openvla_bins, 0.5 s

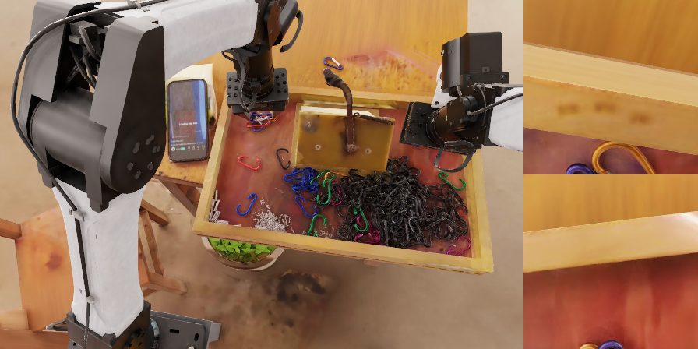R 295 -74 599, 19 -3 98, 96 21 -18, 61. L -2 -117 642, 7 35 93, 100 -6 -5, 45. Camera 558, -8 -40 -91

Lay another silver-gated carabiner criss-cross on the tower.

128 128 128 129 128 128 133 128 128 128 128 128 128 113
